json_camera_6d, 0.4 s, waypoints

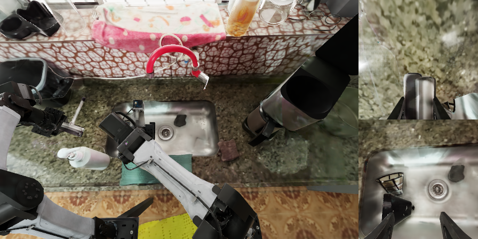R -150 27 581, -10 -24 97, 99 2 10, 64. L -493 29 605, -13 26 96, 31 -91 29, 37. Camera 679, 1 -39 -92
{"right": {"position": [-0.150, 0.027, 0.581], "rotation": [0.044, -0.972, -0.233, 0.994, 0.020, 0.103], "gripper": 0.064}, "left": {"position": [-0.493, 0.029, 0.605], "rotation": [-0.943, -0.331, -0.040, 0.307, -0.907, 0.288], "gripper": 0.037}}

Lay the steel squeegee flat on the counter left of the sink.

{"right": {"position": [-0.243, 0.077, 0.660], "rotation": [0.006, -1.000, 0.029, 0.991, 0.010, 0.134], "gripper": 0.064}, "left": {"position": [-0.609, 0.056, 0.633], "rotation": [-0.898, -0.402, -0.181, 0.305, -0.863, 0.403], "gripper": 0.000}}
